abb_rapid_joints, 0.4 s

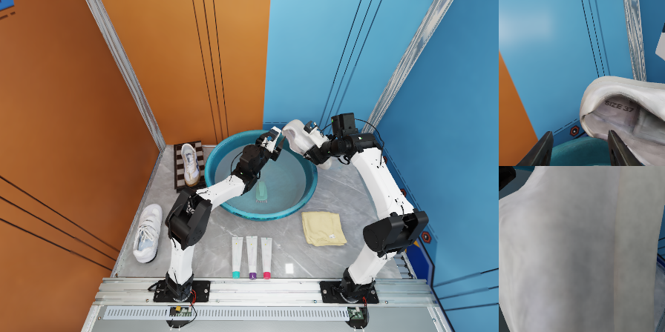R joints 10 101 113 -60 -12 -30, 444 -187 289, 59 32 -74, 64 -75 18, 65. L joints -36 112 85 41 0 13, 492 -53 331, 80 -58 19, -53 -81 -24, 51. Camera -124 57 882, 64 1 -77, 1 -100 0
T_ROB_R: MoveAbsJ [10.4,101.0,112.7,-59.8,-12.2,-29.7], vmax, fine, tool0;
T_ROB_R: g_MoveTo 64.9;
T_ROB_L: MoveAbsJ [-36.5,112.0,85.1,40.9,-0.3,13.4], vmax, fine, tool0;
T_ROB_L: g_MoveTo 51.3;

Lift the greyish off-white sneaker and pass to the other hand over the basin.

T_ROB_R: MoveAbsJ [10.5,100.9,112.8,-60.3,-11.7,-29.4], vmax, fine, tool0;
T_ROB_R: g_MoveTo 25.3;
T_ROB_L: MoveAbsJ [-37.0,115.5,94.4,31.4,-1.2,14.2], vmax, fine, tool0;
T_ROB_L: g_MoveTo 49.9;
